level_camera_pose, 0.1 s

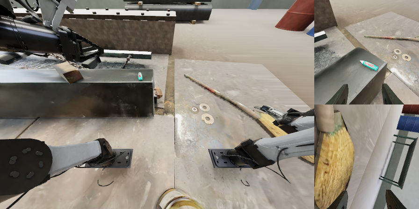R 715 426 229, 77 43 47, 28 -89 36, 54. L -202 122 325, 65 42 64, 71 -2 -71, 49. Camera 602, 0 80 60, 100 0 0
R679607307577543547528411536054 L450531331565542564571498429049

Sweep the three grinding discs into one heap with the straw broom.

R677606308577543548528411535054 L450530331565542564571498429048
